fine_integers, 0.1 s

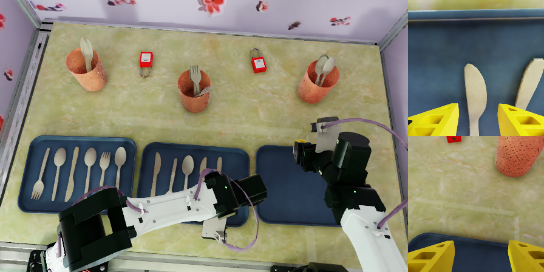R 337 -288 115, 72 12 -68, 16 -99 0, 46. L 195 -57 22, 20 2 -98, 3 100 2, 33. Camera 57 -23 879, 34 1 -94, 7 -100 1
33696,-28815,11538,-28141,-2322,-12233,4634,19513,-5683,2225,431,29414,291,3302

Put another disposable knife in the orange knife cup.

33698,-28813,11536,-28140,-2333,-12223,4730,19447,-5483,1260,272,29678,-59,3214
